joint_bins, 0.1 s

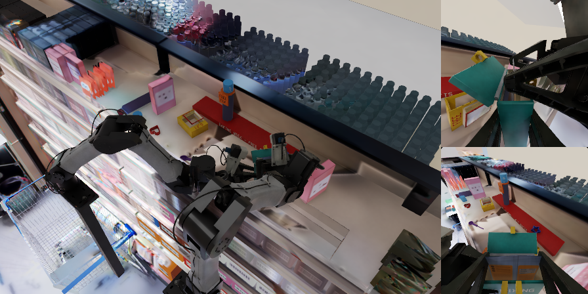R joints -6 94 58 -5 -49 -33, 421 -218 197, 57 70 -43, 77 -63 0, 77. L joints -58 138 81 56 -19 -22, 381 -208 148, 77 -63 -2, -58 -73 36, 36. Camera -190 -532 1023, 50 42 -75, 64 -77 0

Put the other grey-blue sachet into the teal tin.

128 128 128 128 128 128 199 128 128 128 128 128 128 0
